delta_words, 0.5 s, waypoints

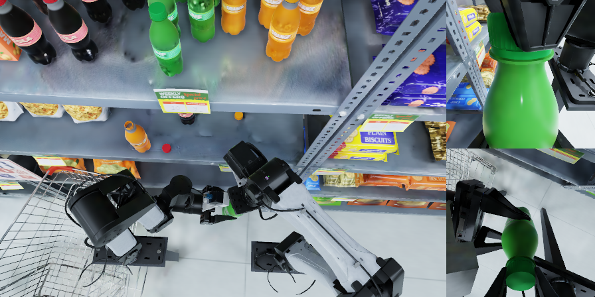R 52 761 155, -18 98 0, 93 17 33, 28. L 29 850 155, 96 28 -5, -5 -1 -100, 53. Camera 910, 0 93 37, 100 0 0

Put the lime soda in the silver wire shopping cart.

R left 1 near 11 tipnear 4 cw 11 close 12 L right 1 up 3 near 1 tipaway 0 close 12
